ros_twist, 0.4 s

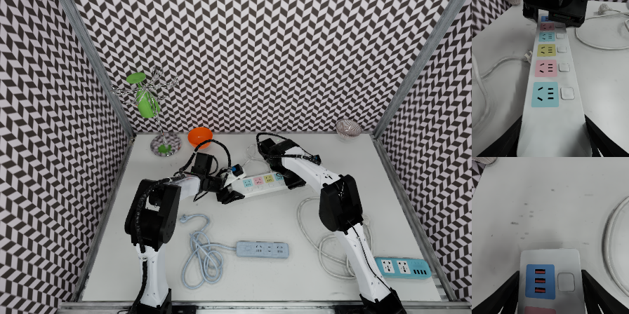R 473 -160 54, 27 -56 -78, -96 -21 -18, 73. L 416 74 52, 18 -80 -56, -97 -23 0, 70. Camera -86 80 883, 62 1 -79, 0 -100 -1

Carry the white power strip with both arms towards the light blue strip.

right_twist: {linear: {x: -0.030, y: 0.014, z: -0.023}, angular: {x: 0.00, y: 0.00, z: 0.00}}
right_gripper: {position: 0.032}
left_twist: {linear: {x: -0.028, y: 0.017, z: -0.023}, angular: {x: 0.00, y: 0.01, z: 0.00}}
left_gripper: {position: 0.030}
